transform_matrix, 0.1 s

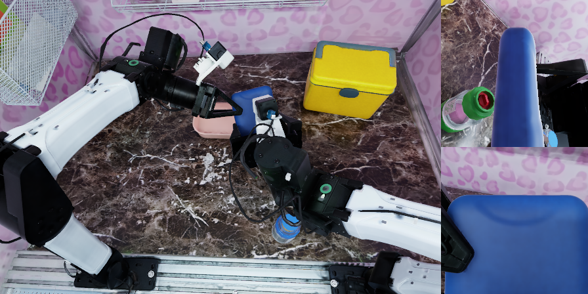R 295 -39 229, 93 25 -28, 26 -96 2, 92. L 318 9 250, -12 -92 -37, -68 -19 71, 25. Camera -4 -8 699, 46 9 -88, 4 -100 -8
right matrix: 0.268 0.262 0.927 0.295 0.089 -0.965 0.247 -0.039 0.959 0.017 -0.282 0.229; gripper: 0.092
left matrix: 0.722 -0.681 -0.124 0.318 -0.337 -0.189 -0.922 0.009 0.605 0.707 -0.366 0.250; gripper: 0.025

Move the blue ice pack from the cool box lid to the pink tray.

right matrix: 0.270 0.259 0.927 0.270 0.094 -0.966 0.242 -0.046 0.958 0.022 -0.285 0.234; gripper: 0.093
left gripper: 0.000
